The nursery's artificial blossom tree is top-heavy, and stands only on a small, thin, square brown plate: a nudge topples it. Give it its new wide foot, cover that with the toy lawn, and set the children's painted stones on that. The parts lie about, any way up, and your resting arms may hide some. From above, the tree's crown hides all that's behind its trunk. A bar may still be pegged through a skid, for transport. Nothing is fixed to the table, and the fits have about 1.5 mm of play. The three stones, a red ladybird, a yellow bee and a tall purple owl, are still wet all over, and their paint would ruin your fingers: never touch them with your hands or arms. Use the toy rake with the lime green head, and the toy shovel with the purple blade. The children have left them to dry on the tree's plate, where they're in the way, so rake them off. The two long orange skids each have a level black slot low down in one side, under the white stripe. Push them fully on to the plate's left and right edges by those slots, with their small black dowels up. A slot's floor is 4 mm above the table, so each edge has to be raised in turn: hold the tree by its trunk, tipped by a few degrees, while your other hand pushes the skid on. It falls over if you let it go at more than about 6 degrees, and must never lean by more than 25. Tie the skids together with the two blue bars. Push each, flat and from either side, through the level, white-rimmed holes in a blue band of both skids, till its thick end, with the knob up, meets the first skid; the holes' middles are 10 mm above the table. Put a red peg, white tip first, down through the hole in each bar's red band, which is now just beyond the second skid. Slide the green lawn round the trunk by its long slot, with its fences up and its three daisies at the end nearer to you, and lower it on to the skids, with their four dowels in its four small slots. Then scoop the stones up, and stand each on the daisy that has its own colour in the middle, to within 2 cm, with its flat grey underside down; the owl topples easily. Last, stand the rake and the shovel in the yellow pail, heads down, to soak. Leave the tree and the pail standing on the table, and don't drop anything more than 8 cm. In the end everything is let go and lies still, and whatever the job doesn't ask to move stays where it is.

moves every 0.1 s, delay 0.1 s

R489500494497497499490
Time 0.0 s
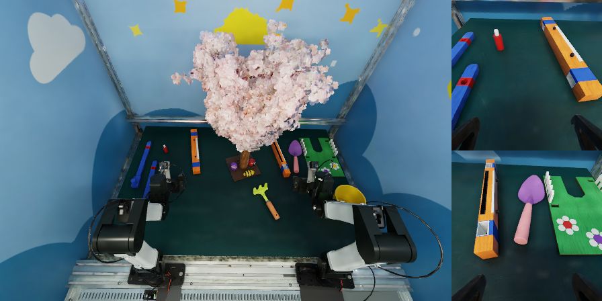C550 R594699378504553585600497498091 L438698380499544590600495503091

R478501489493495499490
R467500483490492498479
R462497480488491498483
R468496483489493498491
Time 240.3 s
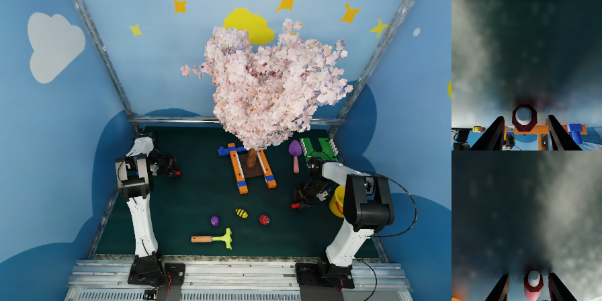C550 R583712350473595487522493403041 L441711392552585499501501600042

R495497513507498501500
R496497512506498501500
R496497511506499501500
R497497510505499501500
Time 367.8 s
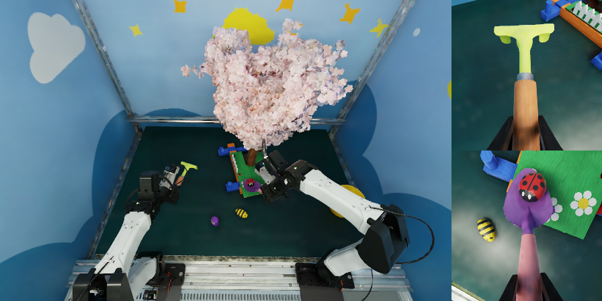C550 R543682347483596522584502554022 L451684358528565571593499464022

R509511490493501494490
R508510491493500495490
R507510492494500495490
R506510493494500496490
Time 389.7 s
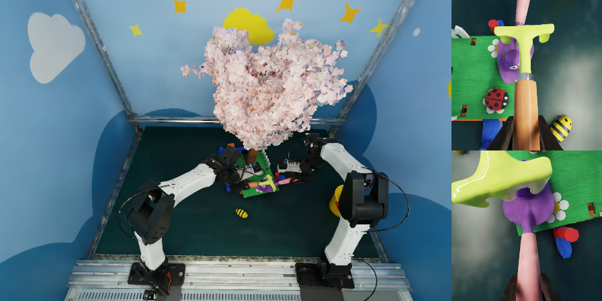C550 R573692369461592499503502600022 L525685358563576512523497403022

R501502499 L501512505502498501490
R504502499 L500505506503498501490
R508502499 L497504505503498501490
R511502499 L494505504503498501490
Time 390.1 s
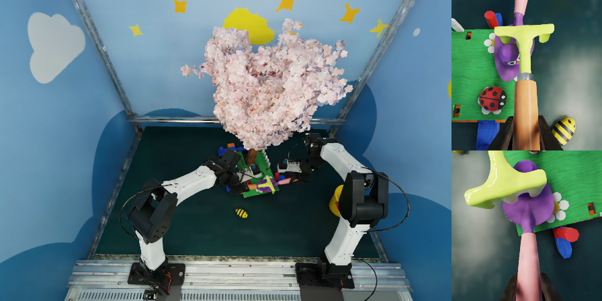C550 R573692369461592499503503600022 L525689358563576512523496403022

R512502499 L492506504503498501490
R515502498 L492504504503498501490
R516501498 L492500505503499500490
R516500498 L491499505503499500490
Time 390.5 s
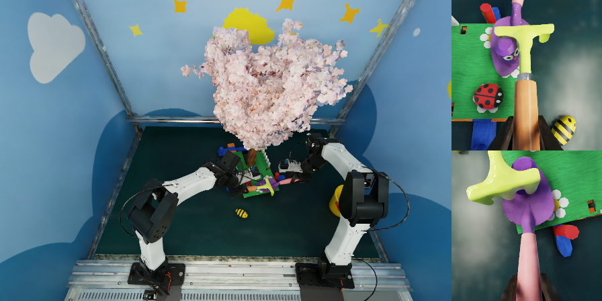C550 R574692369460592499504503600022 L525691357563577512523496403022

R516500498 L489499505503499500490
R516500497 L490499503503499500490
R517500497 L490498502503499500490
R517500497 L489498501
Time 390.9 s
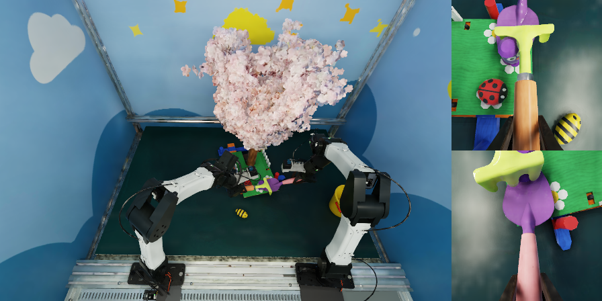C550 R577692369460592499504503600022 L523692358563577513524496403022

R517500497 L489498501
R516500497 L491497501
R516500497 L493496500
R516501496 L494495500
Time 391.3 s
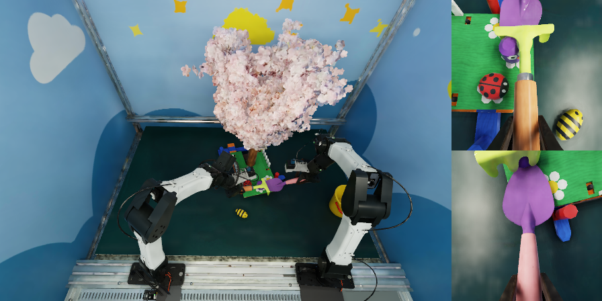C550 R581692369461592499504503600022 L521693358562577513525496403022

R515501496 L495494501
R518500496 L496493502503500500490
R520499496 L496492502503500500490
R522492495 L502491503503500500490
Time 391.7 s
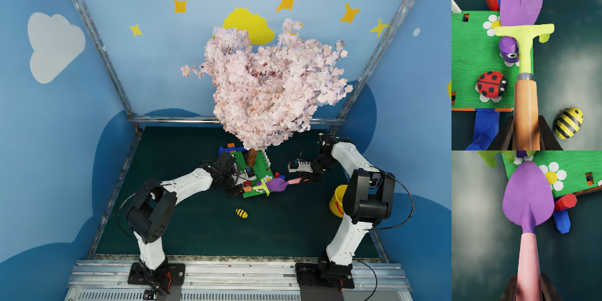C550 R585692369461592499504502600022 L520694358562577513524496403022

R522485495 L508491505
R521476494 L509483505
R518471492 L508474506
R511479490498497501490 L506475505
